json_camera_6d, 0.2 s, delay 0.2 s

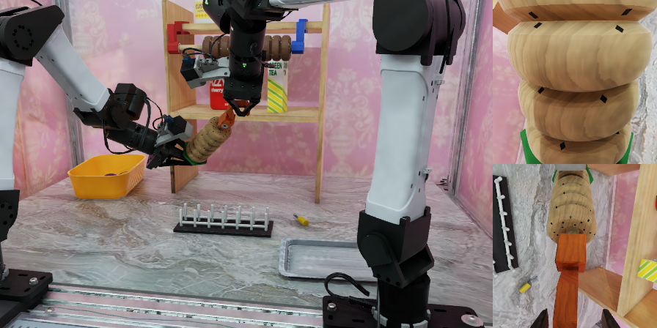R -8 -119 817, -6 55 84, 9 -83 55, 40. L -134 -14 989, 85 36 39, -9 82 -56, 20. Camera 358, 0 -97 -25
{"right": {"position": [-0.008, -0.119, 0.817], "rotation": [-0.994, -0.111, 0.002, 0.094, -0.831, 0.548], "gripper": 0.040}, "left": {"position": [-0.134, -0.014, 0.989], "rotation": [0.518, -0.438, -0.735, -0.094, 0.825, -0.558], "gripper": 0.020}}

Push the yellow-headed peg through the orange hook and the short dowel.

{"right": {"position": [0.013, -0.126, 0.794], "rotation": [-0.984, -0.175, 0.021, 0.155, -0.810, 0.565], "gripper": 0.040}, "left": {"position": [-0.134, -0.014, 0.989], "rotation": [0.518, -0.438, -0.734, -0.094, 0.824, -0.558], "gripper": 0.008}}
